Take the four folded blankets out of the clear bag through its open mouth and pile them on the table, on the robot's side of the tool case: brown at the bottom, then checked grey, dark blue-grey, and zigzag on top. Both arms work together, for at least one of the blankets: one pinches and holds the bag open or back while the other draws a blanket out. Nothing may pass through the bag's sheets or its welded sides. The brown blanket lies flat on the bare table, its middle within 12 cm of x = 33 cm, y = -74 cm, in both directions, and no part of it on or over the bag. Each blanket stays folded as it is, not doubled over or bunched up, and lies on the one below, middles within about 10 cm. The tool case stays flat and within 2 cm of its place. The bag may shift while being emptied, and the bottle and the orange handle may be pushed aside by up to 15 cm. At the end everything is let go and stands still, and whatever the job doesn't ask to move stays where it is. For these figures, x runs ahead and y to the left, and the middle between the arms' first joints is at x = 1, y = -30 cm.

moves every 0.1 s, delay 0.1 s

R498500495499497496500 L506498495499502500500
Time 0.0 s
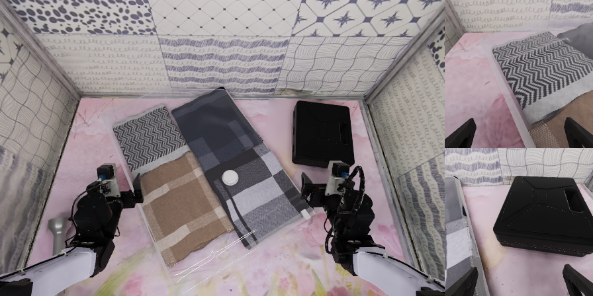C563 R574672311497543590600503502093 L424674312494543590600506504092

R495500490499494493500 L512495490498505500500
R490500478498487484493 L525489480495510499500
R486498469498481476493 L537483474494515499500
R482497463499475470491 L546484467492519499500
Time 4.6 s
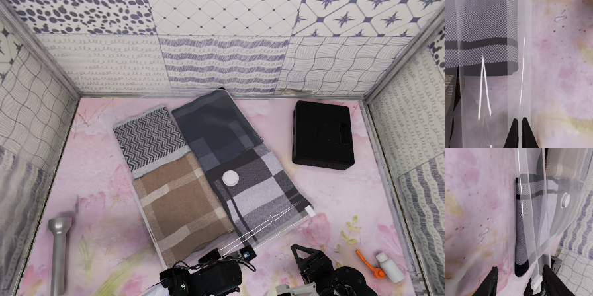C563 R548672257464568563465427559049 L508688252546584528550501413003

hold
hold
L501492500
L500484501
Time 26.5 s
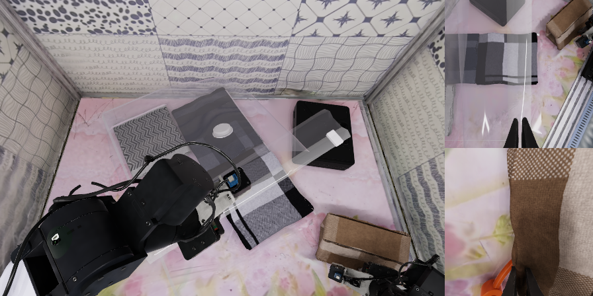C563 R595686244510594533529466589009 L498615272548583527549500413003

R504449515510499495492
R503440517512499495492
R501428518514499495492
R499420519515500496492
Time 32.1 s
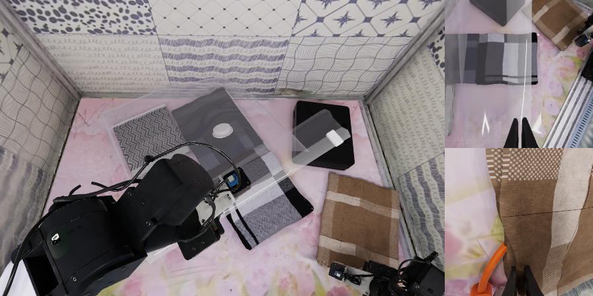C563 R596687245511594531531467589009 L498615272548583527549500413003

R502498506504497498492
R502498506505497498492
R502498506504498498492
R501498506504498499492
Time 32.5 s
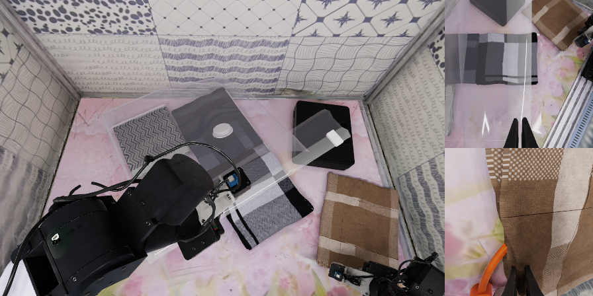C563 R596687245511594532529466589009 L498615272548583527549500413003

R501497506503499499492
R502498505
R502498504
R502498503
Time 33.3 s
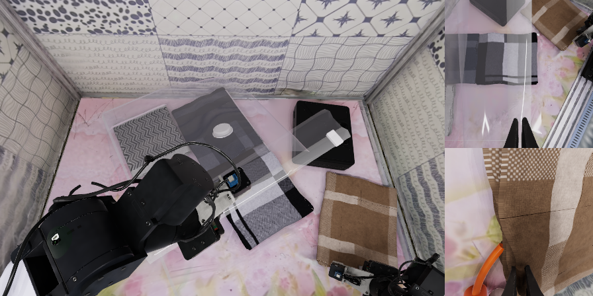C563 R596687246511593535528463589009 L498615272548583527549500413003

hold
R501498499500501500520
R501496499500501500520
R501495499500500500532
R500494499499500500517
R500493499499500500520
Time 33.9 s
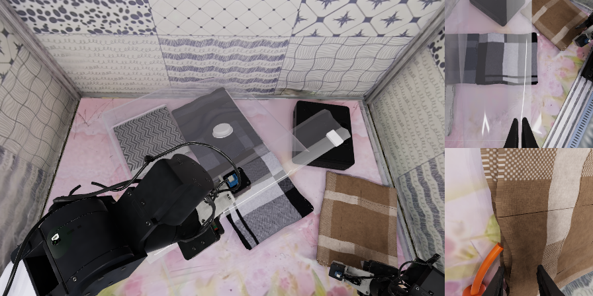C563 R596686246512593535528463589040 L498615272548583527549500413003

R500492499499500500512
R501484500500500500507
R501477500
R497462502502498499500
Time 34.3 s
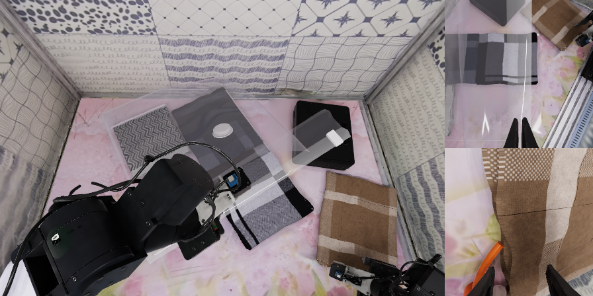C563 R596685246512593536528462588056 L498615272548583527549500413003

R491453502502497500500
R474461508503490500500
R458474513502484502500
R446491516500481502495
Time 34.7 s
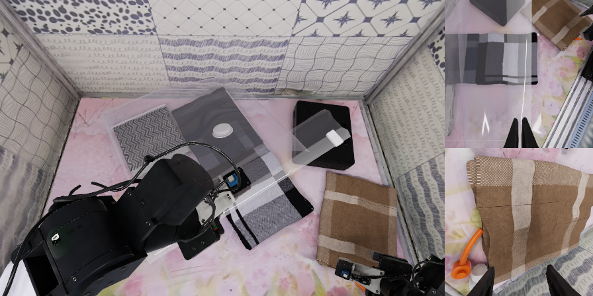C563 R593671251511589543518455588056 L498615272548583527549500413003

R448496519500482501495
R452496524503484499495
R456496529505486499500
R457497529505486499500
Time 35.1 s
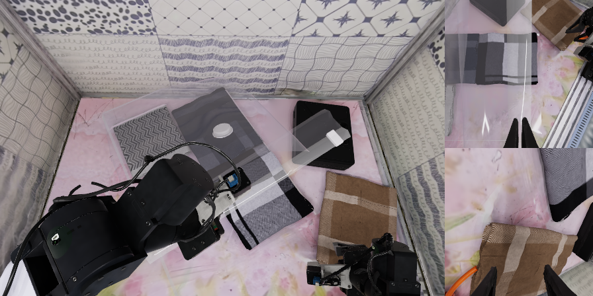C563 R572672256494590544490456589050 L498615272548583527549500413003

R456498529504485499500
R454499525503483499500
R452498524503481499500
R458502524504484499500
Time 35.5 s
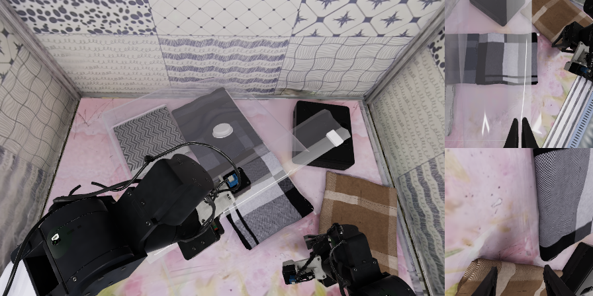C563 R556675261485591539469458586050 L498615272548583527549500413003

R465507525505488500500
R478509523505493500500
R485507521506497501500
R492503515505499501500
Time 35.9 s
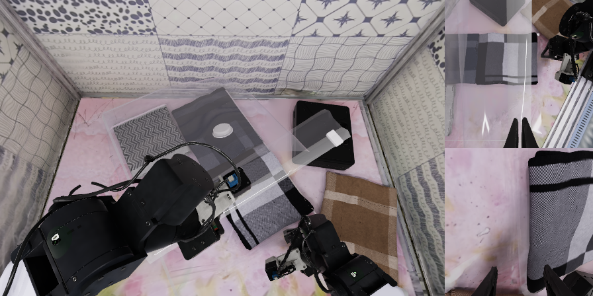C563 R547680266481591536458460581050 L498615272548583527549500413003

R495502509504499500500
R498501504
R500502502
R501502501
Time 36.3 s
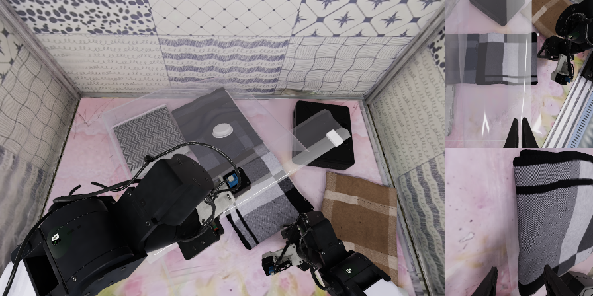C563 R545680269479590539459456579050 L498615272548583527549500413003

R501502500
R502502500
R502502500
R502501500
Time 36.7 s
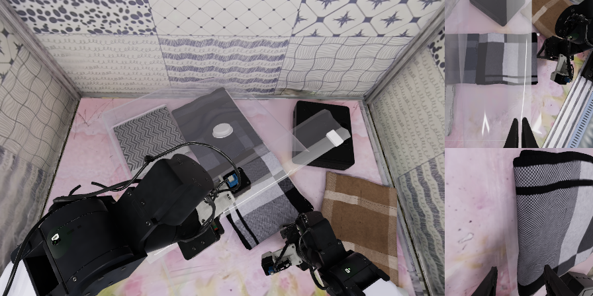C563 R545680269479590539458456579050 L498615272548583527549500413003

hold
hold
hold
hold
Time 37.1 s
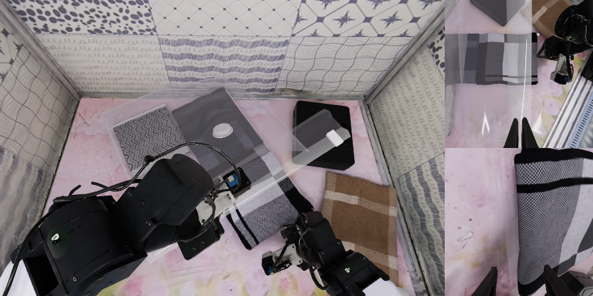C563 R545680269480590539458456579050 L498615272548583527549500413003

R499501502
R499503505
R497504510
R496503515
R495502520
R493499523503500502500
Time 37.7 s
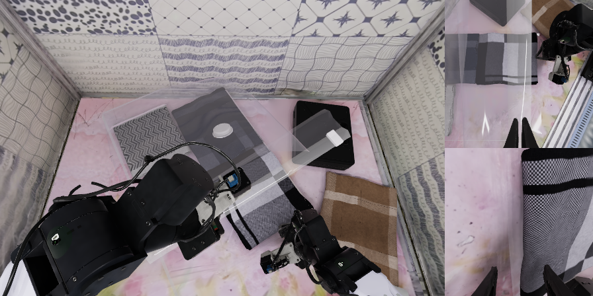C563 R545684270482591536456460580050 L498615272548583527549500413003

R492495527504500503500
R491494528504500504500
R491494528504500504500
R491496526503500504500
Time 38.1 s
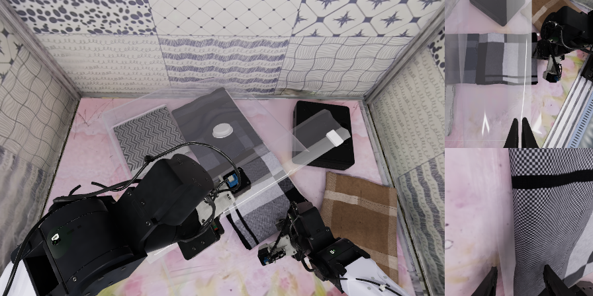C563 R544686275483592536456460580050 L498615272548583527549500413003

R491495523503500504500
R492495520503500504500
R495496513503500504491
R497498508503500504491
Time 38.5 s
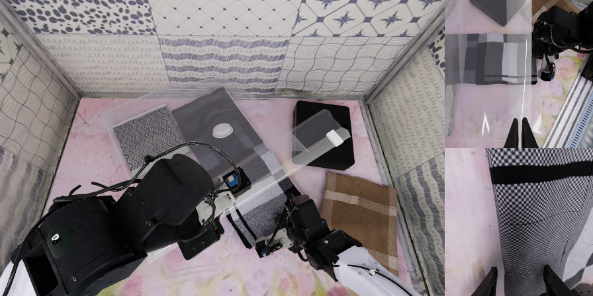C563 R543688279483591537456459580048 L498615272548583527549500413003

R499500504502500503483
R501504499501500502487
R502505497499500502485
R503505495498501502490
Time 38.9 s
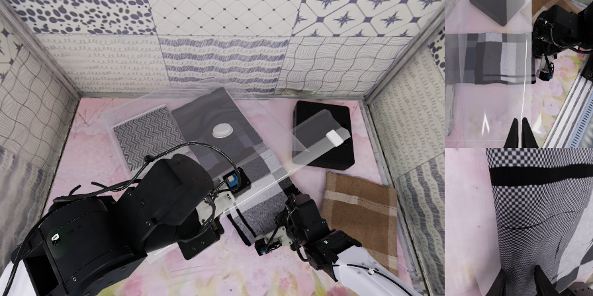C563 R543687281481590540456456578029 L498615272548583527549500413003

R503504495498501501473
R504506493497500501477
R504508491495500500486
R504508491495500500492
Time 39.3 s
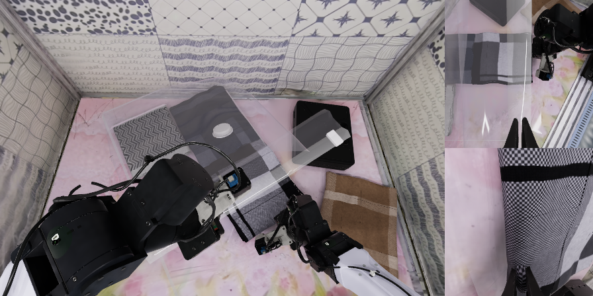C563 R542687282480588543456453577009 L498615272548583527549500413003

R504507492495501500492
R504507492495501500492
R505503490495501500492
R506499488495500499492
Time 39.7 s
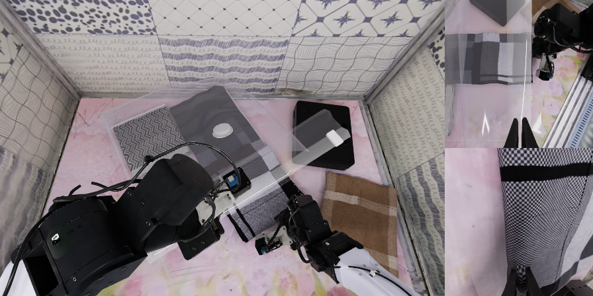C563 R542687282479588542457453577009 L498615272548583527549500413003

R506496488496500499492
R506494487497500499492
R504495491
R502496495
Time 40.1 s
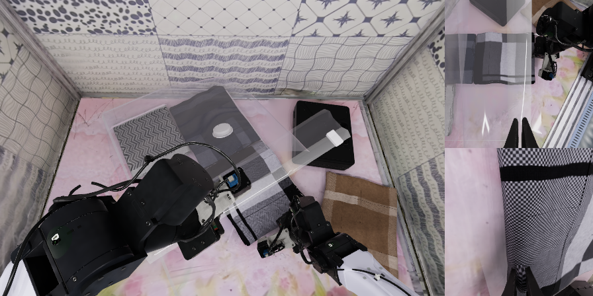C563 R544687279480590539457456579009 L498615272548583527549500413003

R501496498
R500496500
R500495500
R500495500
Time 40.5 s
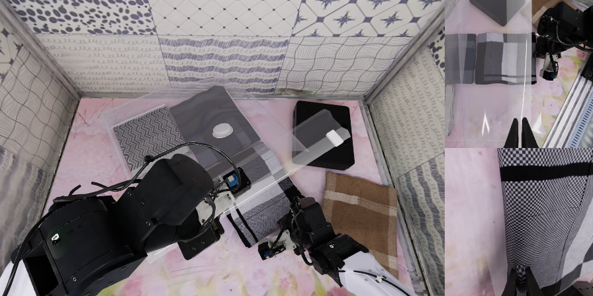C563 R544687278480590538456457579009 L498615272548583527549500413003

R500495500
R499496502
R498497503
R498497503
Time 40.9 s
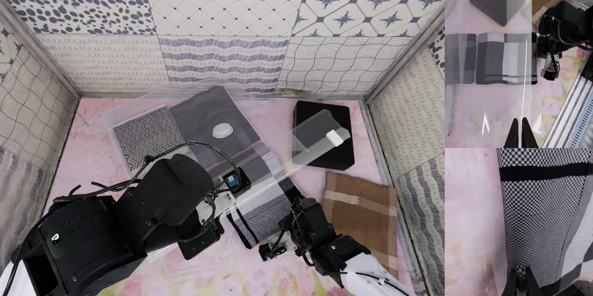C563 R545686277481591538456458580009 L498615272548583527549500413003

R498497503
R498497503
R498498503
R498496498
R498494493501498501492
R499490481501497501492
R500489470500495500492
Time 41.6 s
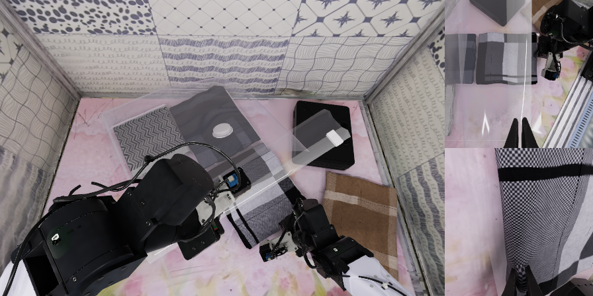C563 R545684277480590540457455578009 L498615272548583527549500413003

R500486457498493499492
R500483452497492499492
R502473446498492499492
R504465441498492499492
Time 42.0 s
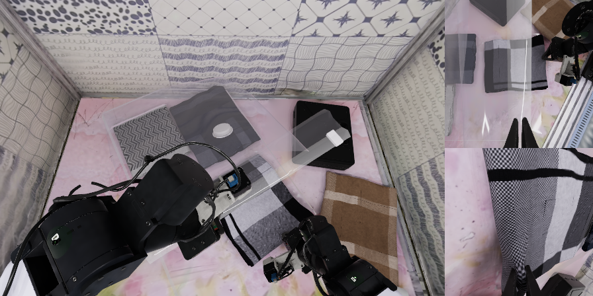C563 R543676266474587542452451572009 L498615272548583527549500413003

R507456445499494499492
R509448454500497499492
R510435468502500501492
R512429475503502502492
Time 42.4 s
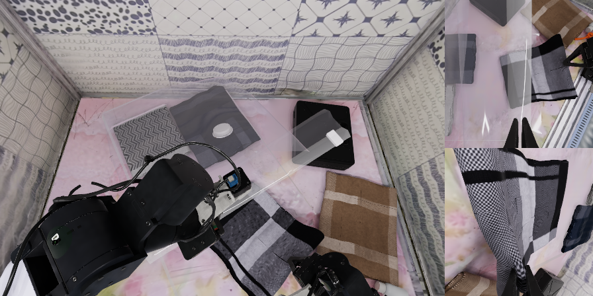C563 R541660250464583543446445563009 L498615272548583527549500413003

R513423485505505503492
R513419492507507504492
R519423501508512505492
R525428508508517504492
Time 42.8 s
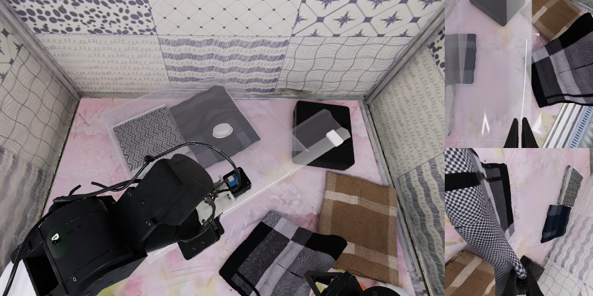C563 R543634244458577548450436559009 L498615272548583527549500413003

R530440512507520503492
R533447514507522502492
R539457517506526502492
R542462518506528502492
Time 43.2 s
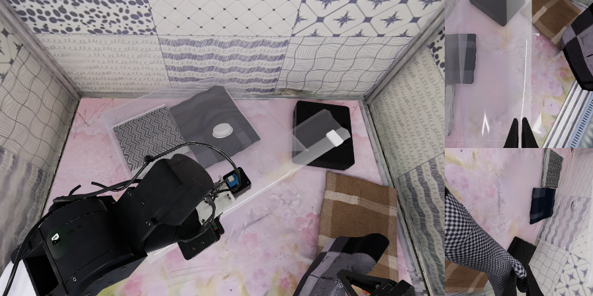C563 R552615245464572559463431562009 L498615272548583527549500413003

R546472520505531501492
R545479519504529500492
R543484524504525499492
R541485528504521499492
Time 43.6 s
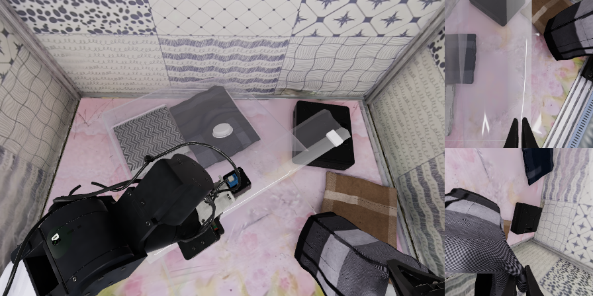C563 R570608249493571570493430571009 L498615272548583527549500413003

R536483539506514499492
R535481548508510499492
R536477561511509498492
R542474570513511496492
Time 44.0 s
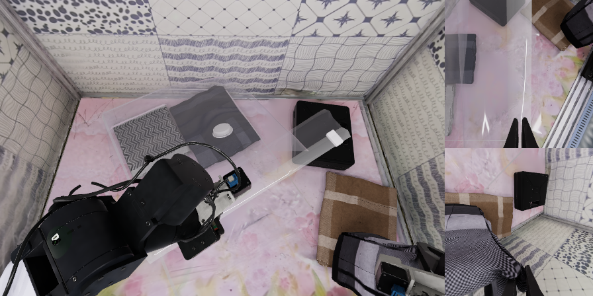C563 R584609257510574566512433573009 L498615272548583527549500413003

R543471581515510495492
R546468588517511494492
R543466593519508493492
R540464595520506493492
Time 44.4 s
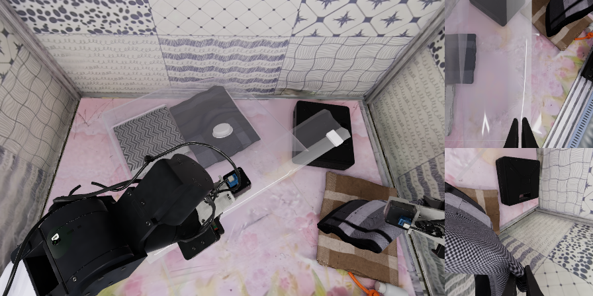C563 R595610278514574566518433572009 L498615272548583527549500413003

R536463595521504493492
R533461595521503493492
R530464595521503493492
R529467594520503494492
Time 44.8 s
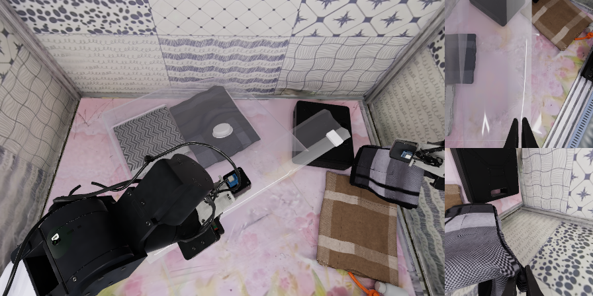C563 R607609305517568571518427566009 L498615272548583527549500413003

R527470586519503494492
R525471578518503494492
R519476558516503495492
R514482542513503495492
